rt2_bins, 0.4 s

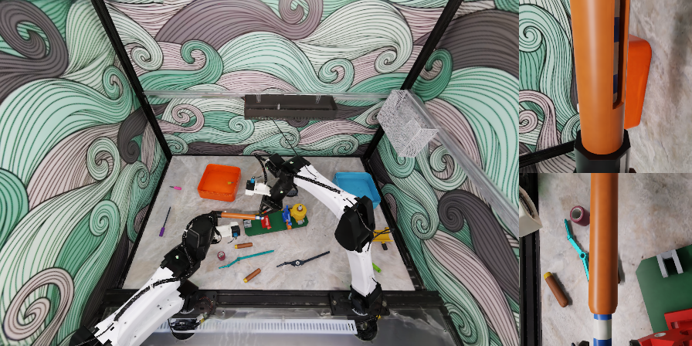R 271 44 180, -30 54 -78, 91 -6 -40, 25. L 264 228 161, 91 -8 -40, -40 2 -92, 26. Camera -135 54 887, 65 0 -76, 1 -100 1

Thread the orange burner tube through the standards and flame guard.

0 160 100 126 111 119 86 121 127 128 128 128 128 128 255
